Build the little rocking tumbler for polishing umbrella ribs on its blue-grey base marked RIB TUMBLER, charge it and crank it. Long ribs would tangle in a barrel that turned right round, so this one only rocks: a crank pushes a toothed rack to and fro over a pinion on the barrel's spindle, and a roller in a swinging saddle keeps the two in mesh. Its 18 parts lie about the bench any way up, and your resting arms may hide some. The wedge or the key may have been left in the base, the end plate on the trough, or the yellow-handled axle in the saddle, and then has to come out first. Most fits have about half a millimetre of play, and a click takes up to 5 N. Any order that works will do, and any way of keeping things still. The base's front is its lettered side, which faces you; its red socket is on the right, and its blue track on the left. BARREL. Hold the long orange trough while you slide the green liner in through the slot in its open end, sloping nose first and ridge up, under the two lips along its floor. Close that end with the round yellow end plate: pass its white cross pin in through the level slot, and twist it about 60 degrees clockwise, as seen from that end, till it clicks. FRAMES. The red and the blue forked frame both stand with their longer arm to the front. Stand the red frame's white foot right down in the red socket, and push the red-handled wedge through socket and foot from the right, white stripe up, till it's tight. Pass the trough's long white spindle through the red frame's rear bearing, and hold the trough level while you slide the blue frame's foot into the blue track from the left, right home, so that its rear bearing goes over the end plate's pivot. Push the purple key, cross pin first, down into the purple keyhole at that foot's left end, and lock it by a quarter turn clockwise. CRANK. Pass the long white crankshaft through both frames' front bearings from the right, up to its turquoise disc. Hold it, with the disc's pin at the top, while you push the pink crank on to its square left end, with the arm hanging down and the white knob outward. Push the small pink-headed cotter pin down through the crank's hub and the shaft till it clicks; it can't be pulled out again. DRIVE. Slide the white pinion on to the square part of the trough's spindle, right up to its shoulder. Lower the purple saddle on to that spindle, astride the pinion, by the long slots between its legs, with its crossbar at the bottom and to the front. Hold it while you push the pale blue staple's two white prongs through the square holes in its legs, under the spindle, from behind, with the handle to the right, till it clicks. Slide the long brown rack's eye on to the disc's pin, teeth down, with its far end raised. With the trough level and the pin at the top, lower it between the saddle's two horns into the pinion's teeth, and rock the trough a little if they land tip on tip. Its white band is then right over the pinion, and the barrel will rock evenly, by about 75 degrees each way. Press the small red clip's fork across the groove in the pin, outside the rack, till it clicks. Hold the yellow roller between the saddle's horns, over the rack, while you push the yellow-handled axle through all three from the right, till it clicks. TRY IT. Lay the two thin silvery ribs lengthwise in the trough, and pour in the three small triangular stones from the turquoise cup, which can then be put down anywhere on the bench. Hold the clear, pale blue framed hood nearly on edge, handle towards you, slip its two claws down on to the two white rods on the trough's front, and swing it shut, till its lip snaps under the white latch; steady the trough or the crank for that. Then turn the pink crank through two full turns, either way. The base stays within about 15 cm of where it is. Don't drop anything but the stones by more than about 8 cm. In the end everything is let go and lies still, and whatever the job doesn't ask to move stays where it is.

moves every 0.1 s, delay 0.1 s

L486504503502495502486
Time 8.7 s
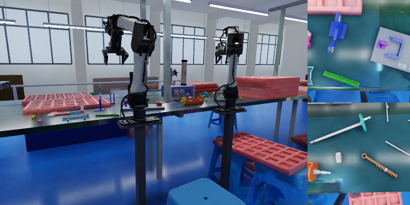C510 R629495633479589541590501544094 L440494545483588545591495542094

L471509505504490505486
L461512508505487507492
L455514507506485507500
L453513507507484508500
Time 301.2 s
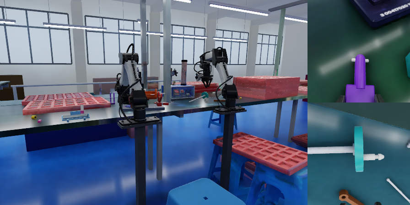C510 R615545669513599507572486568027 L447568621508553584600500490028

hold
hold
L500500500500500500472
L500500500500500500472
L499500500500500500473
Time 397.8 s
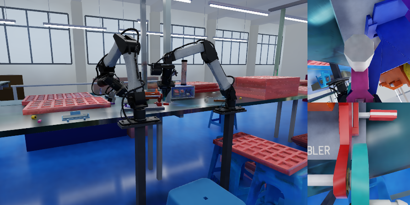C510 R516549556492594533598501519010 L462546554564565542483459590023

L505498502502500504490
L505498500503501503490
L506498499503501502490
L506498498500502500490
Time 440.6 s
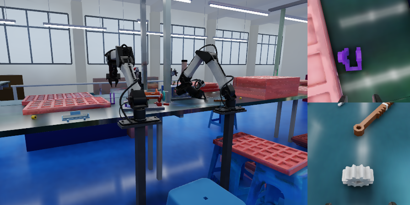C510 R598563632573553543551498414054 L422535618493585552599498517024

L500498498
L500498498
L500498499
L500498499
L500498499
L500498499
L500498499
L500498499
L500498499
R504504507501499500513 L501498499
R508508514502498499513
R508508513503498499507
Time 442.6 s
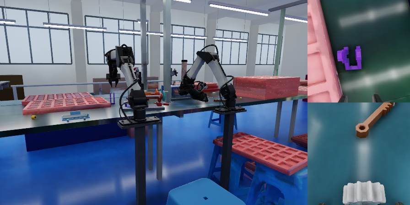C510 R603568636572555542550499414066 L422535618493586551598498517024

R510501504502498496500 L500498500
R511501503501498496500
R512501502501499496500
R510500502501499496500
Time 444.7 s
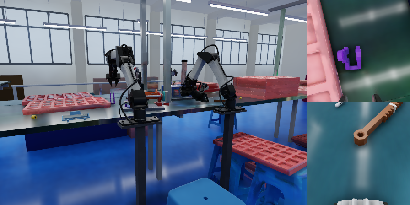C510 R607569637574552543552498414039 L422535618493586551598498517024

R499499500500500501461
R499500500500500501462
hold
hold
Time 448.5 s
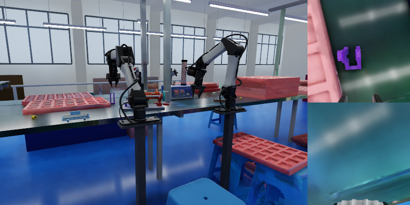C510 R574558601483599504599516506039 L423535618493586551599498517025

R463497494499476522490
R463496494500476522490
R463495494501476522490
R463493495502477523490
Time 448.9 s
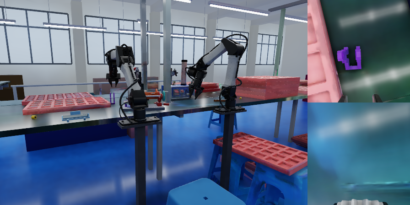C510 R567558598469595497591531526039 L422535618493586551599498517025

R463493495502477523490
R464493494502476524490
R464493494503476524490
R465493494503476524490
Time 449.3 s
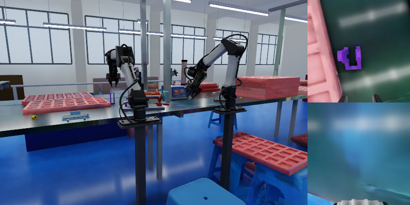C510 R561557596454588491578545544039 L422535618493586551599498517025

R466494493503477524490
R467494493504477524490
R468493492504477524490
R468491493505477524490
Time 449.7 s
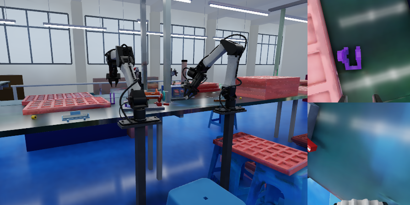C510 R554556593442580484559555560039 L422535618493586551599498517025

R467489493505478525490
R468488493506478526490
R468488492506478526490
R467486492506478526490
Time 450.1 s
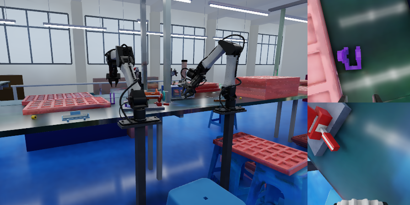C510 R548554592433570477537559572039 L422535618493586551599498517025

R467485491506478526490
R464484492507478526490
R460482493507478527490
R456481493507479526490
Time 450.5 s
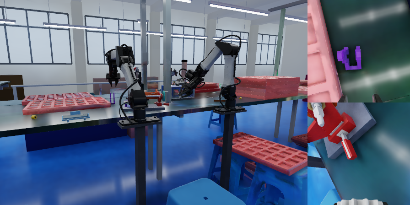C510 R542553590426560469515559579039 L422535618493586551599498517025

R455479495507480525490
R461477499507484523490
R464479500505488519490
R469483499503491515490
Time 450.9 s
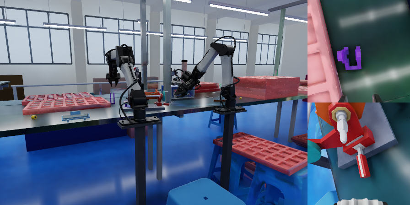C510 R534551589423551462497556583039 L422535618493586551599498517025

R470486498502492512490
R472487498500493511490
R477488499499494509490
R478489498498495508490
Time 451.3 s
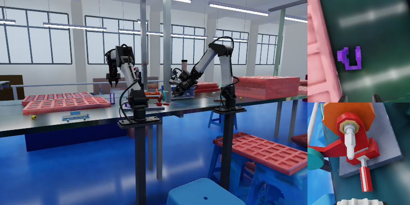C510 R529551589422549461491553584039 L422535618493586551599498517025

R479489497498495508490
R477490496497495507490
R477490496497495507490
R479490497497496507490
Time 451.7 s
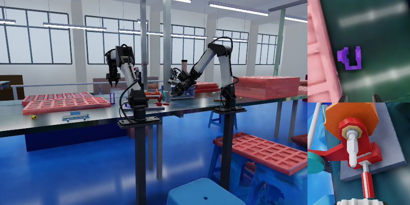C510 R527551588423549460490553584039 L422535618493586551599498517025

R482490498498496507490
R484491500498497506490
R486492500498497506490
R486492500498497506490
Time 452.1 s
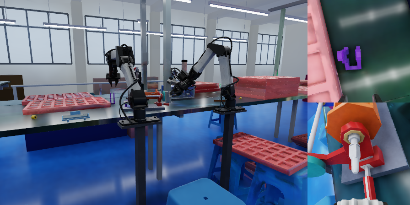C510 R526550587422548460490553584039 L422535618493586551599498517025

R486492500498496506490
R488492499498496506490
R492492498499497505490
R496495498499498503490
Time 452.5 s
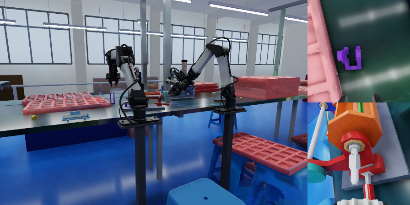C510 R523549588421545457486554583039 L422535618493586551599498517025

R499498498
hold
hold
hold
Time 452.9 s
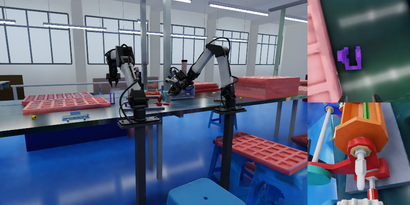C510 R522548587421543456484554582039 L422535618493586551599498517025

hold
R497502500
R495502499
R492502498
R494501499
R496500502
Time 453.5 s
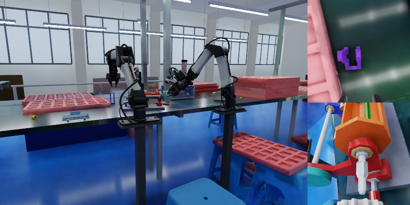C510 R521548586422543454483555582039 L422535618493586551599498517025

R498500504
R499501504
R499502503
R499502503
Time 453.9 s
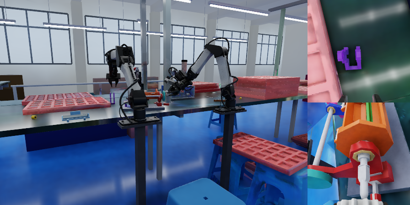C510 R520548586422542455482555582039 L422535618493586551599498517025

R500502503
R500502503
R500502502
R500502502
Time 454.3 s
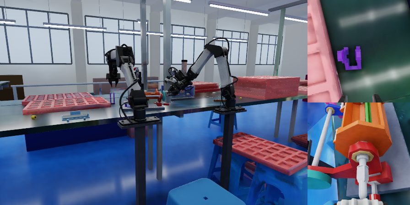C510 R520548586421543455483555582039 L422535618493586551599498517025

hold
hold
hold
hold
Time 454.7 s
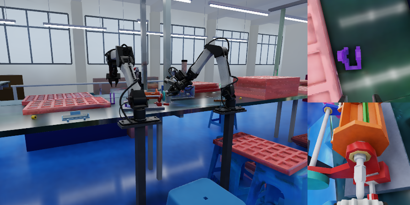C510 R520549587421543456484554582039 L422535618493586551599498517025

R498500500
R496500501500501500490
R494499500
R491497500501501501490
R492496499
R492497499
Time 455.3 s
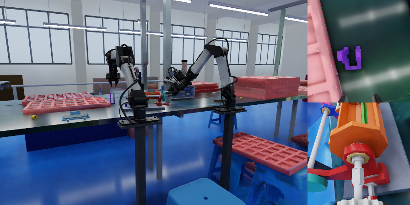C510 R519549586421544457485554583039 L422535618493586551599498517025

R492497500
R494498499500499501490
R496499499
R498499500
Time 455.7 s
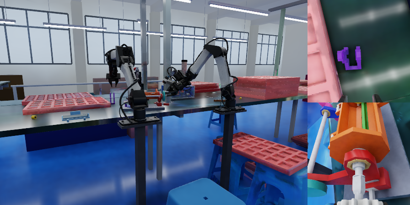C510 R517549586421544457485554583039 L422535618493586551599498517025

R499498500
R499498500
R499498499
R499498500
R499498500
R499498500
R499498499
R499498499
R499498499
R499498499
R499498500
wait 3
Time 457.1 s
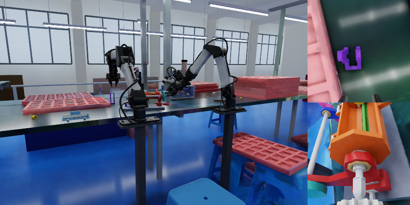C510 R517549586421543457484554583039 L422535618493586551599498517025

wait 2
R498499500
R496499500500500501490
R493499500
R491499500
R490500499
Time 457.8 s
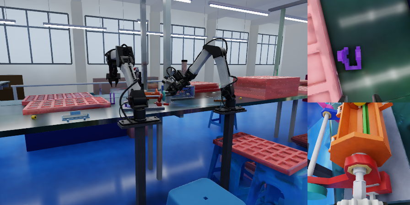C510 R515549586421542456483554582039 L422535618493586551599498517025

R490499499
R491499500
R491499501
R492499501
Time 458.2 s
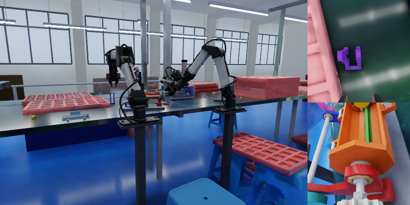C510 R513549585421542455482555582039 L422535618493586551599498517025

R492497501503501502490
R492495501504501503490
R494496502504501502490
R495496502503501502490
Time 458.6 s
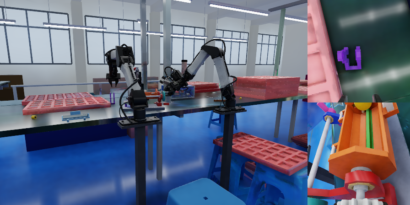C510 R512548585421541455482555582039 L422535618493586551599498517025

R495496503503501502490
R495496502503501502490
R495496503503501502490
R495496503503501502490
R496496502503501502490
R496496502503500502490
R496496502503500502490
